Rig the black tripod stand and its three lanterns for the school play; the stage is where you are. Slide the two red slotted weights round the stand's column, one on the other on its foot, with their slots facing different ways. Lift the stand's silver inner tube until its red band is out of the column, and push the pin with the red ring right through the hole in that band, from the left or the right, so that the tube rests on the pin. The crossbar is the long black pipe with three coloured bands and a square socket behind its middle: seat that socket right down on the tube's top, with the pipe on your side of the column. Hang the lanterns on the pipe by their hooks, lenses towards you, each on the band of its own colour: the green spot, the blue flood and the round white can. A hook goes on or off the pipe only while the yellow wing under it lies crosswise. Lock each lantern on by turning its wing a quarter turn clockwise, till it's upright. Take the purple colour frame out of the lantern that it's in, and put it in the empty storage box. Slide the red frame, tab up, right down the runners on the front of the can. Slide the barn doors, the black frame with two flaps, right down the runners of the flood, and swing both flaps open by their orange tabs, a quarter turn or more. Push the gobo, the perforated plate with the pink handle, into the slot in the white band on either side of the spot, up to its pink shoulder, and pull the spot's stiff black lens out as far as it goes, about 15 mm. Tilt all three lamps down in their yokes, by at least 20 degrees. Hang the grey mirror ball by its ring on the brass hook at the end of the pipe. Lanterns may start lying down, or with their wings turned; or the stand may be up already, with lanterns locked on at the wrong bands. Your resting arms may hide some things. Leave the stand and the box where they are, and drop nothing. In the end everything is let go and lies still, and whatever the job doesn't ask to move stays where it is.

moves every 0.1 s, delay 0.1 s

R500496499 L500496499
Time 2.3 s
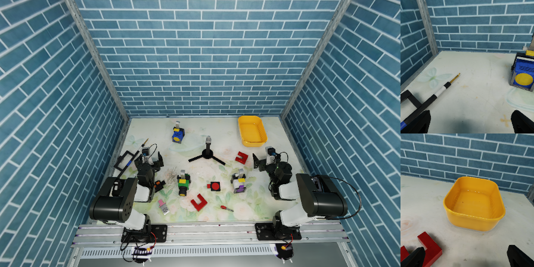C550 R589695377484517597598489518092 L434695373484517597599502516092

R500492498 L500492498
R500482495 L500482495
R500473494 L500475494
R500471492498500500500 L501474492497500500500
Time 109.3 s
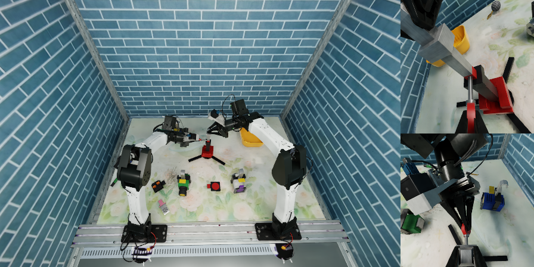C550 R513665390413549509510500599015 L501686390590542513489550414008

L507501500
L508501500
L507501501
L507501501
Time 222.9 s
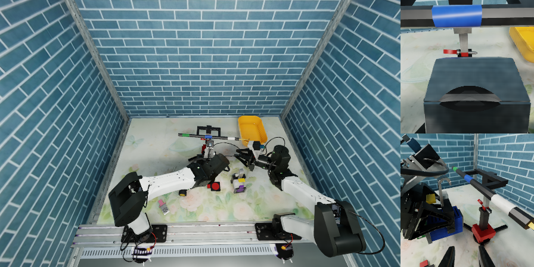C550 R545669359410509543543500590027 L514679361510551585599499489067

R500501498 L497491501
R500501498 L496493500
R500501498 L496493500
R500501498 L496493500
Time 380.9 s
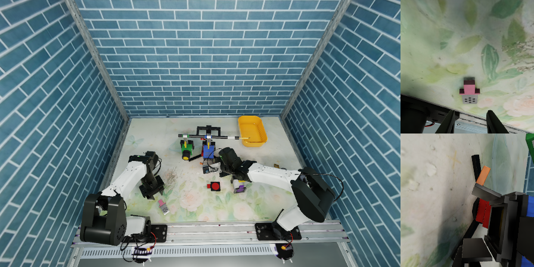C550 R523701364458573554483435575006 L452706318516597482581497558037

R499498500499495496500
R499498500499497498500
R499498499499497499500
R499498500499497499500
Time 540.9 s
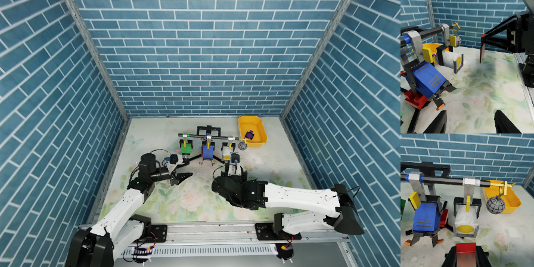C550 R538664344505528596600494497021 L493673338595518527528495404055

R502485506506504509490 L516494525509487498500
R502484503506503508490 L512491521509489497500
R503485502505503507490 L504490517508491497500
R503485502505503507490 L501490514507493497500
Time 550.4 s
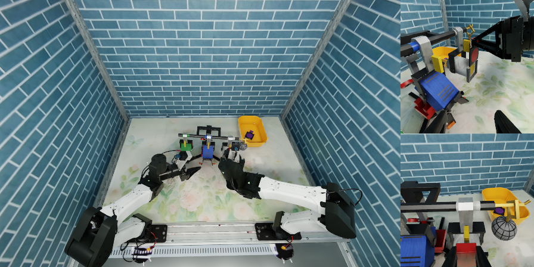C550 R539665361508521597600501492021 L500673346591515539539501408055

R500504503
R499506502
R499509501
R499509501
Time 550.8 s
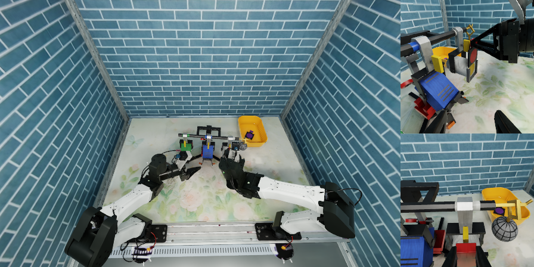C550 R540666361508521597600501492021 L500673346591515539539501408055

R499505501
hold
hold
hold
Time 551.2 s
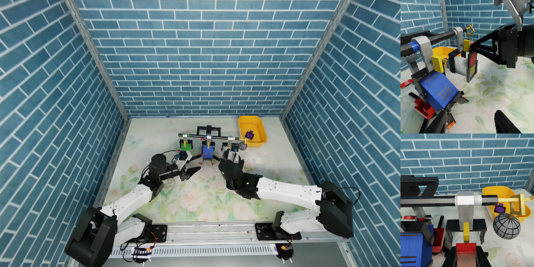C550 R539668362508521597600500492021 L500673346591515539539501408055

hold
hold
R500506500500500500508
R500512500
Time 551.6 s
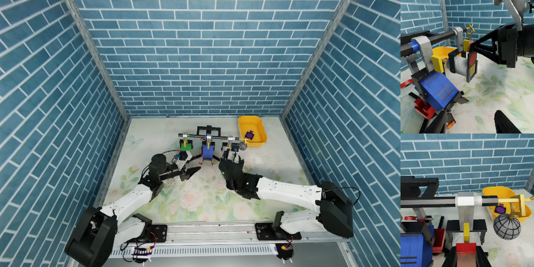C550 R539668362508521598600501492021 L500673346591515539539501408055

R500516500
R500516501
R500510501
R500507501500500501508
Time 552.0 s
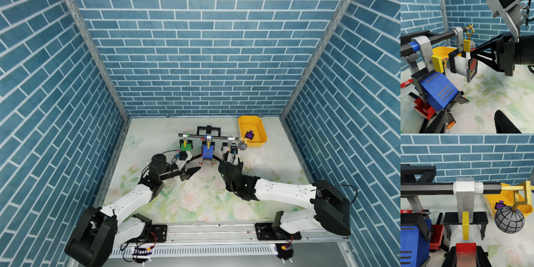C550 R540673362508521597600500492022 L500673346591515539539501408055

R500506501
R499508501
R500508500
R499507500
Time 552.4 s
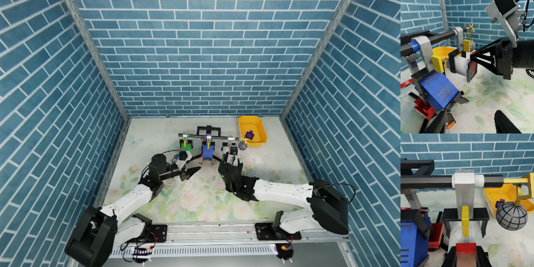C550 R540676362508522597600500492022 L500673346591515539539501408055

R500506500
R500504501
R500503500
hold
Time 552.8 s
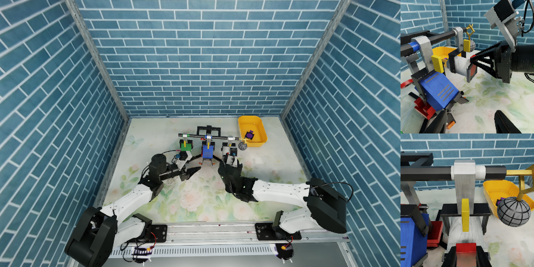C550 R540678362508522597600500492022 L500673346591515539539501408055

hold
hold
R500504498501500500500
R500507496
R499509495503500500500
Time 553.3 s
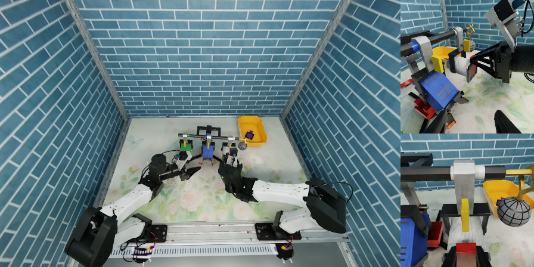C550 R540678362507521598600501492022 L500673346591515539539501408055

R500511495503501499500
R500513494503501498500
R501514494502501497500
R501516494501500496500
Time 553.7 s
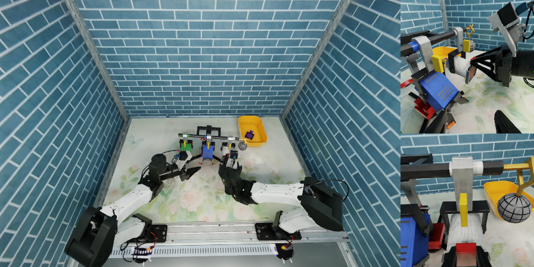C550 R539679361507517598600504492022 L500673346591515539539501408055

R502517494500500496500
R502515495500500496500
R502515495499501495500
R502516496500501495500
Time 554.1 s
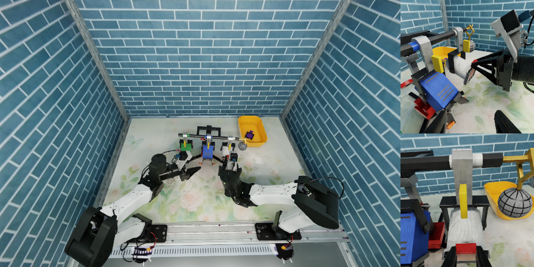C550 R539681361507514599600505492022 L500673346591515539539501408055

R502516496500501495500
R502515496499500496500
R503513496498500496500
R502511496498500496500
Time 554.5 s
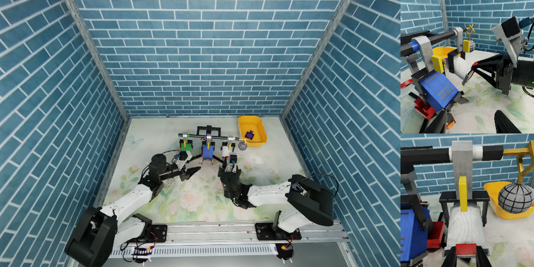C550 R539683360507512599600505492022 L500673346591515539539501408055

R502510497498500496500
R501509497498500496500
R502509497498500496500
R502508497498500496500
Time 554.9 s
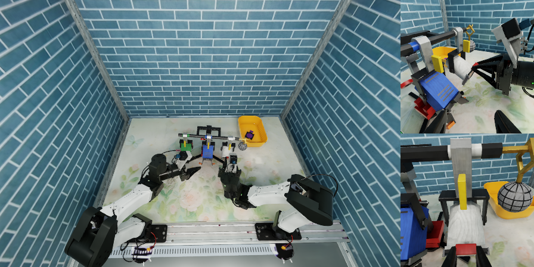C550 R539684360507512599600504492022 L500673346591515539539501408055

R501508497498500496500
R501508497498500496500
R501508497498500496500
R501508497498500496500
R501508497498500496500
R501508497498500496500
R501508497498500496500
R501508497498500497500
R501508497498500497500
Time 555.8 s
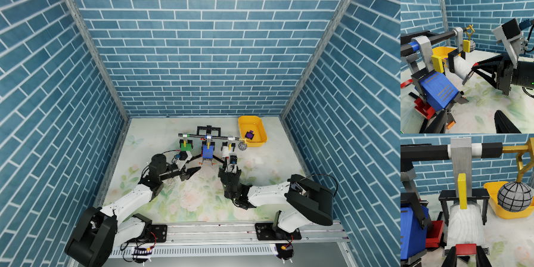C550 R539684360507512599600504492022 L500673346591515539539501408055

R501507498498500497500
R501506498498500497500
R501506498498500497500
R501506498498501497500
R501506498498500497500
R501506499498500497500
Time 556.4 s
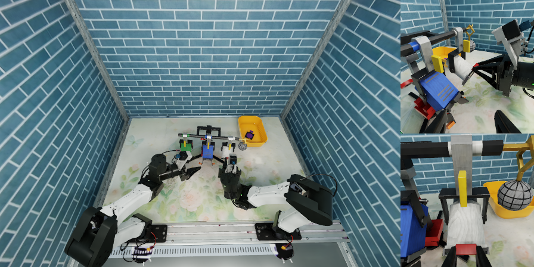C550 R539684360507512599600503492022 L500673346591515539539501408055

R501505499
R501505499
R501505499
R501505499
R501505499
R501505499
R501504499
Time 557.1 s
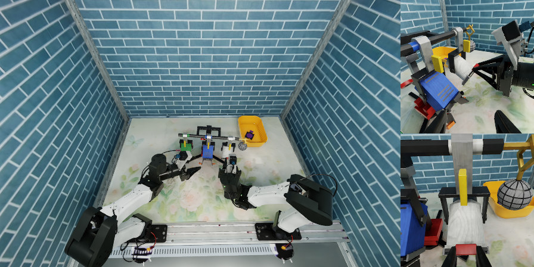C550 R540685360508512599600502492022 L500673346591515539539501408055

R501504499
R501504499
R500501499500500499518
R500498500500500500518
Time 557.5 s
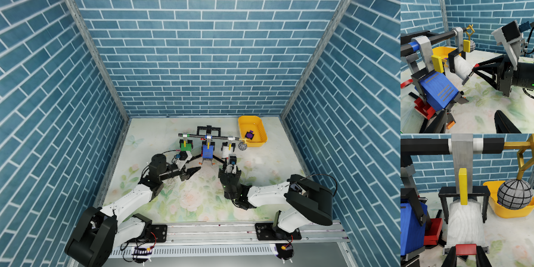C550 R540685360508513599600501492025 L500673346591515539539501408055

R499495500501500501511
R498492501502500503500
R498490501502500504500
R498490501503500505500
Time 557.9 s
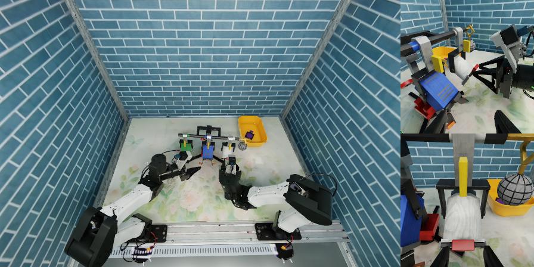C550 R540687359508515599600497492039 L500673346591515539539501408055

R497487496503500505500
R495483491503500506500
R495480486503500506500
R497476483503501507500
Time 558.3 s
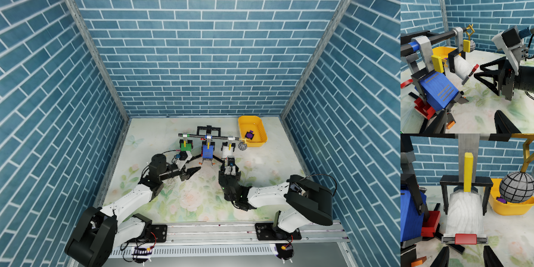C550 R539687357507515599600495494039 L500673346591515539539501408055

R499477481504503507500
R499479478503503507500
R499481479503504507500
R500480480503504507500
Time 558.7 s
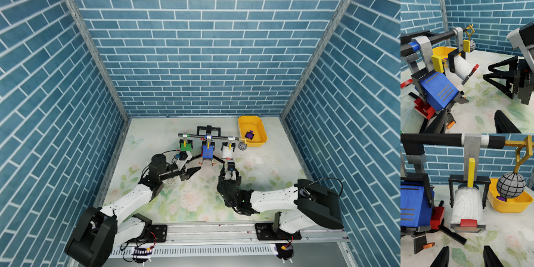C550 R538685350505516599600495496039 L500673346591515539539501408055

R501480485504504508500
R501481488504504508500
R501482492504504508500
R500481495504504508500
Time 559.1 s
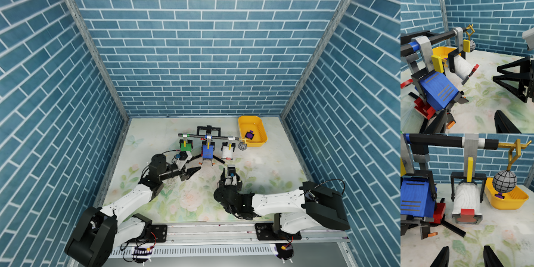C550 R538685345506516599600494495039 L500673346591515539539501408055

R500480498504504509500
R499480500504503509500
R498480501504503509500
R497480501504502509500
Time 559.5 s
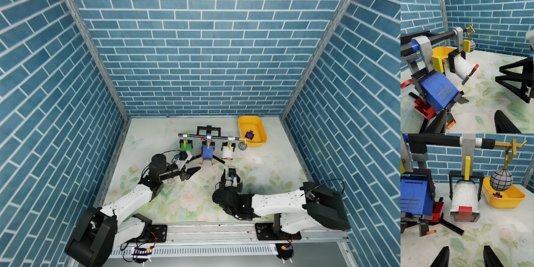C550 R539685344507516599600493494039 L500673346591515539539501408055

R497480501504502509500
R497480501504502509500
R497480501504502509500
R497480501504502509500
R497480501504502509500
R497480501504502509500
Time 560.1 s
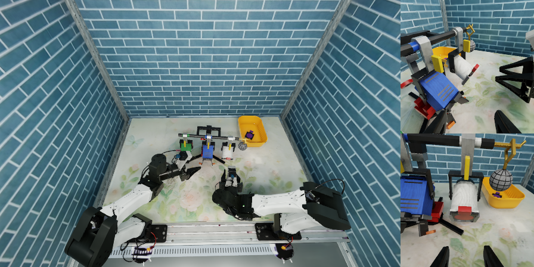C550 R539685344507516599600493494039 L500673346591515539539501408055

R497483501504502508500
R497487501503502507500
R497488501503501507500
R497488501503501506500
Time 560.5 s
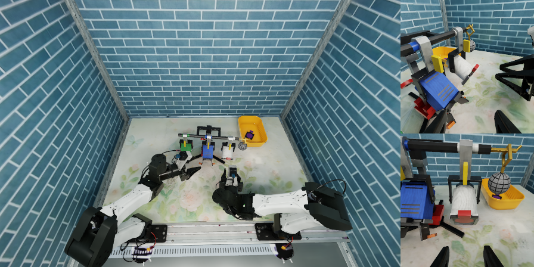C550 R539683344508515599600496493039 L500673346591515539539501408055

R497488501502501506500
R497489500502501505500
R498489500502501505500
R497489500502501505500
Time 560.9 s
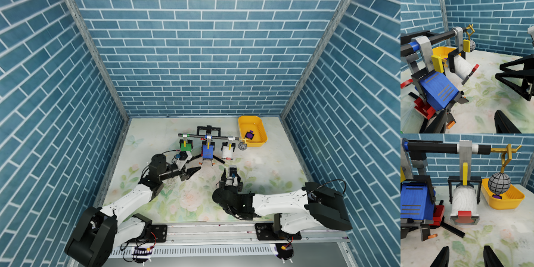C550 R539683344508515599600497493039 L500673346591515539539501408055

R497489501503501505500
R497488501503501505500
R497488501503501506500
R498489501502501505500
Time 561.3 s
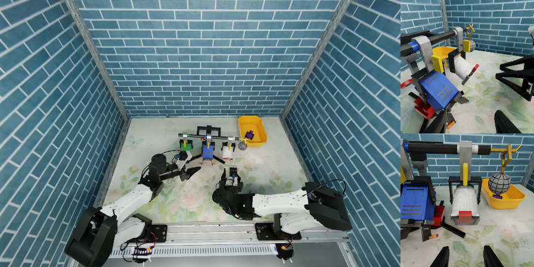C550 R539683344507514599600498493039 L500673346591515539539501408055

R498490501502501504500
R498490501502501504500
R498490501502501504500
R498490501502501504500 L490502499499497501500
R498490501502501504500 L481503498499494502500
R498490501502501504500 L461507496498488503500
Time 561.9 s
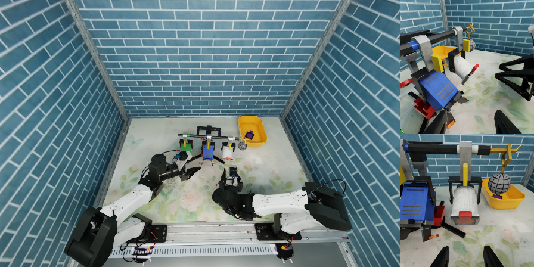C550 R539683344507514599600498493039 L499673345590516540540500408055

R498490501502501504500 L444511497497483505500
R498490501502501504500 L437515496495481506500
R498491500502501504500 L440519493494482507500
R499494500501501503500 L451522491492486506500
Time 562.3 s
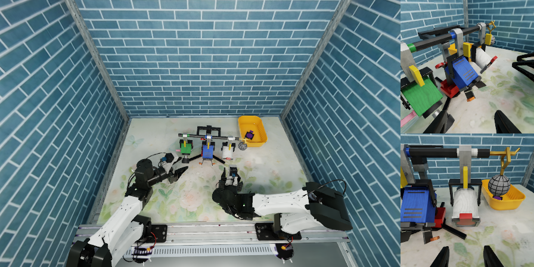C550 R538681344508513599600499492039 L482673346580517557558503418055

R499497500 L460523490491490505500
L473520491492494504500
L481517491493497503500
R501502499 L492511492496500502500
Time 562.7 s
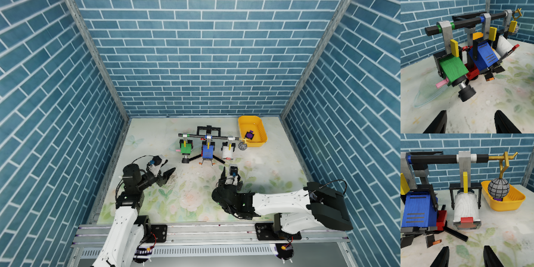C550 R538680344508513599600502491039 L468676345570523568569502428055

L497506494
L501502495
L501501497
L501500497
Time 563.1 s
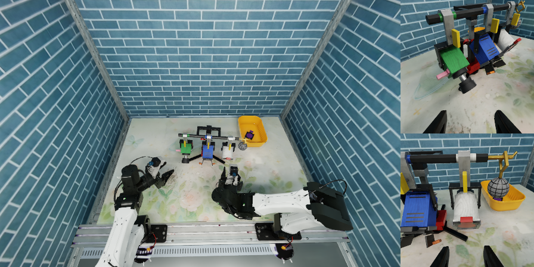C550 R538680344508513599600502491039 L466678344569526568570501428055

L500499498
L500499498
L500499498
L500499498
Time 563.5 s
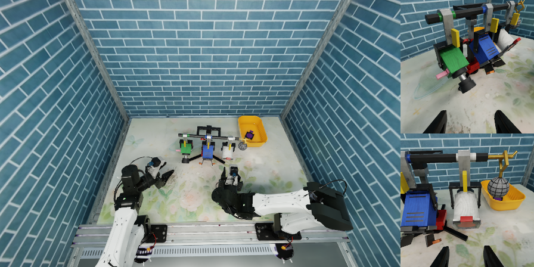C550 R538680344508513599600502491039 L466678343569527567570501428055

L500499498
L500499498
hold
hold
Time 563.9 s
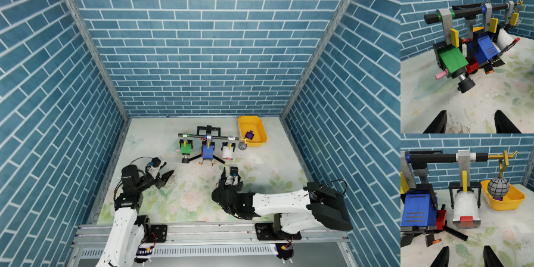C550 R538680344508513599600502491039 L467678343569527567569501428055

hold
hold
hold
hold
hold
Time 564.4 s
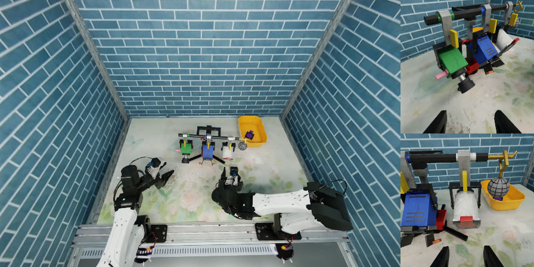C550 R538680344508513599600502491039 L467678343570526567569501428055

hold
hold
hold
hold
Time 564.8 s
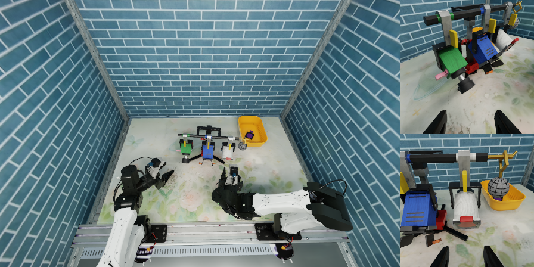C550 R538680344508513599600502491039 L467678343570526567569501428055

hold
hold
hold
hold
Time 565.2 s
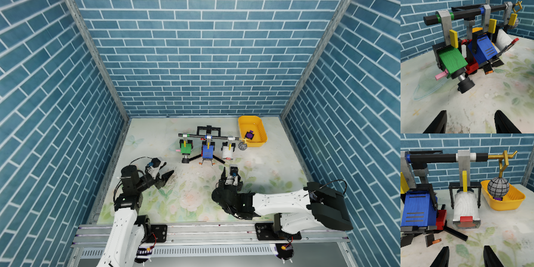C550 R538680344508513599600502491039 L467678343570526567569501428055

done
